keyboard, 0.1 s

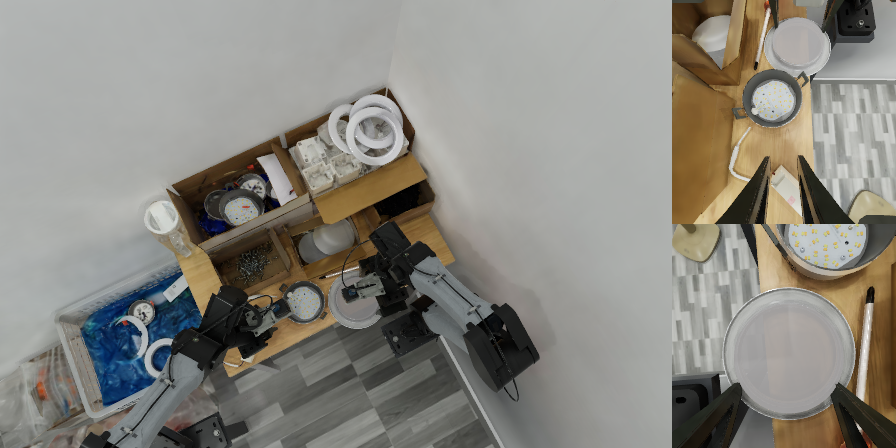R 74 1260 218, -38 91 -16, -38 0 92, 91. L -154 1193 139, 49 83 25, 46 -1 -89, 29. Camera 1278, -1 96 29, 100 1 0

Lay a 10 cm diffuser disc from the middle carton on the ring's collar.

R> d2 r4 w2
